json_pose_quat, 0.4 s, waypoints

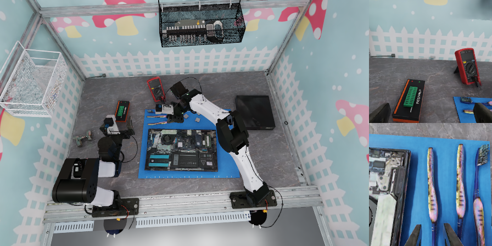R 407 62 46, -1 56 -83, 100 3 1, 26. L 368 284 138, 100 -7 -5, -7 -99 8, 94. Camera -95 10 948, 47 -3 -88, -6 -100 0
{"right": {"position": [0.407, 0.062, 0.046], "rotation": [0.207, -0.665, -0.687, -0.206], "gripper": 0.026}, "left": {"position": [0.368, 0.284, 0.138], "rotation": [0.051, 0.726, 0.003, 0.686], "gripper": 0.094}}

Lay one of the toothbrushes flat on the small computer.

{"right": {"position": [0.406, 0.063, 0.036], "rotation": [0.217, -0.660, -0.692, -0.196], "gripper": 0.027}}
